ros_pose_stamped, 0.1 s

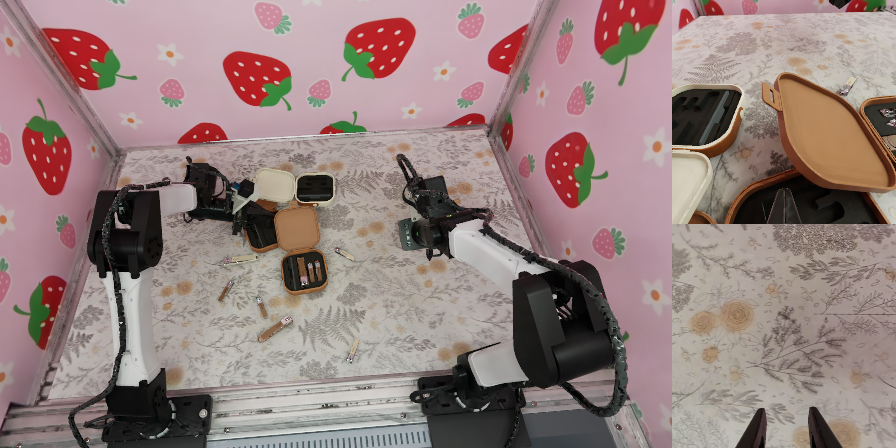R 332 -243 93, 53 5 -85, 10 -100 0, 29. L 440 96 47, -1 -94 -34, -100 2 -2, 0. Camera -136 -45 849, 56 -2 -83, -7 -100 -2
right_pose: {position: {x: 0.3322, y: -0.2431, z: 0.0925}, orientation: {x: -0.960, y: -0.045, z: -0.276, w: 0.014}}
right_gripper: {position: 0.0286}
left_pose: {position: {x: 0.4401, y: 0.0956, z: 0.0474}, orientation: {x: 0.567, y: -0.588, z: 0.409, w: 0.405}}
left_gripper: {position: 0.0000}

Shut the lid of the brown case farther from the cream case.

right_gripper: {position: 0.0290}
left_pose: {position: {x: 0.4380, y: 0.0777, z: 0.0426}, orientation: {x: 0.576, y: -0.587, z: 0.402, w: 0.403}}
